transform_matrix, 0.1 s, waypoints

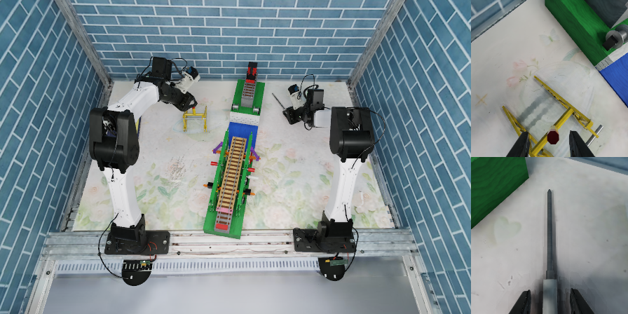R 553 -249 20, 68 34 -65, 43 -90 -1, 36. L 508 158 131, 44 -46 -77, -70 -71 2, 37. Camera -171 13 890, 49 -3 -87, -1 -100 2
right matrix: 0.589 0.434 0.682 0.553 0.273 -0.901 0.338 -0.249 0.761 -0.013 -0.648 0.020; gripper: 0.036
left matrix: 0.556 -0.703 0.444 0.508 -0.528 -0.711 -0.464 0.158 0.642 0.023 -0.766 0.131; gripper: 0.037

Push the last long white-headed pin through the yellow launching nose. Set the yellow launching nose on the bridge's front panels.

right matrix: 0.594 0.430 0.680 0.552 0.274 -0.903 0.332 -0.249 0.757 -0.011 -0.654 0.018
left matrix: 0.583 -0.695 0.421 0.506 -0.523 -0.717 -0.461 0.154 0.622 0.048 -0.781 0.104; gripper: 0.036
